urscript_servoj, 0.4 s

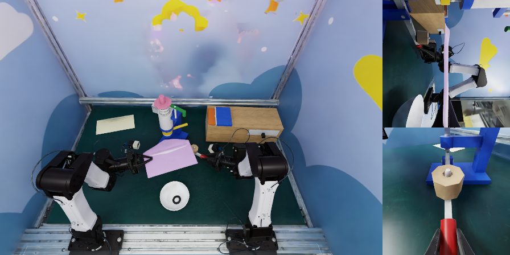R joints 4 118 36 47 -58 -30, 363 -142 38, 39 87 -29, 91 -41 -1, 20. L joints -6 105 22 81 71 -88, 289 117 146, 23 -97 -1, -1 -1 100, 2. Camera -131 -47 880, 63 -2 -77, -1 -100 2
servoj([0.0750, 2.0508, 0.6243, 0.8221, -1.0207, -0.5252]) # right
rq_move(201) # right
servoj([-0.0962, 1.8343, 0.3872, 1.4149, 1.2406, -1.5402]) # left
rq_move(251) # left

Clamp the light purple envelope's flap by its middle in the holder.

servoj([0.0432, 2.0170, 0.5716, 1.0754, -1.1577, -0.3297]) # right
rq_move(230) # right
rq_move(255) # left
